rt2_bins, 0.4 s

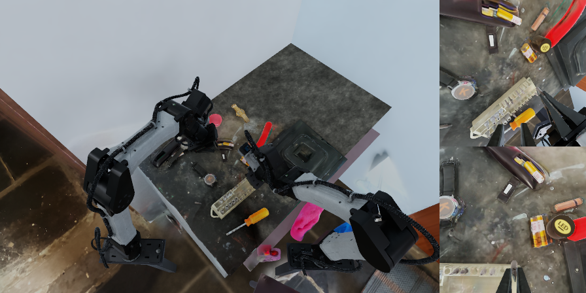R 275 -81 86, 48 41 -77, 69 -73 4, 5. L 318 43 158, 1 -47 -88, 18 -87 46, 15. Camera -107 -3 936, 49 3 -87, 3 -100 -2

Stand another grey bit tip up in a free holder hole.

0 127 127 122 127 129 126 255 133 125 147 158 72 60 213
